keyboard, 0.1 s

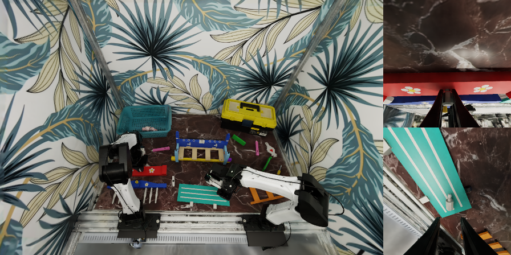R 184 823 237, 0 100 0, 51 0 86, 40. L -281 861 375, 2 96 -28, 100 0 4, 17. Camera 893, 2 78 63, 100 -2 0

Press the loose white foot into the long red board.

R> f6 s1 L> x17
